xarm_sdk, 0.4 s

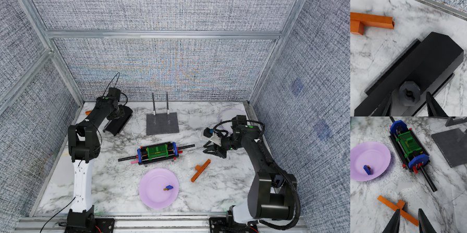R 287 -201 170, 17 73 -66, 97 -23 0, 27. L 578 296 68, 44 20 -87, 40 -92 -1, 45. Camera -126 -51 887, 65 -1 -76, -1 -100 1
right.set_servo_cartesian([286.7, -201.1, 170.1, -179.8, -48.5, 76.5])
right.set_gripper_position(238)
left.set_servo_cartesian([577.8, 295.8, 67.6, -179.5, -29.0, 23.1])
left.set_gripper_position(403)

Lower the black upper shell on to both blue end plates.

right.set_gripper_position(235)
left.set_servo_cartesian([580.6, 296.3, 58.1, -180.2, -30.2, 23.6])
left.set_gripper_position(407)
